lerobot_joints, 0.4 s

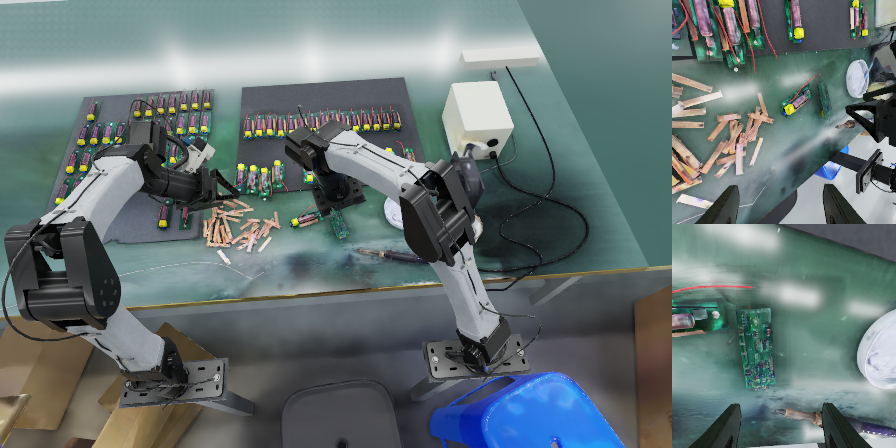R joints 40 129 112 -77 11 28, 340 -63 86, 6 -18 -98, 22 -96 19, 55. L joints -1 98 73 -52 41 -1, 350 192 150, 17 -66 -73, -15 -75 64, 57. Camera -134 -18 870, 48 -3 -87, -8 -100 -1
{"right_j1.pos": 40.2, "right_j2.pos": 128.5, "right_j3.pos": 111.8, "right_j4.pos": -77.3, "right_j5.pos": 10.6, "right_j6.pos": 27.6, "right_grip.pos": 59, "left_j1.pos": -1.0, "left_j2.pos": 97.9, "left_j3.pos": 73.4, "left_j4.pos": -51.7, "left_j5.pos": 41.3, "left_j6.pos": -1.3, "left_grip.pos": 61}

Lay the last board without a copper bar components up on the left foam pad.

{"right_j1.pos": 42.7, "right_j2.pos": 131.7, "right_j3.pos": 116.6, "right_j4.pos": -81.0, "right_j5.pos": 11.9, "right_j6.pos": 29.7, "right_grip.pos": 60, "left_j1.pos": -1.0, "left_j2.pos": 97.9, "left_j3.pos": 73.4, "left_j4.pos": -51.7, "left_j5.pos": 41.3, "left_j6.pos": -1.3, "left_grip.pos": 62}
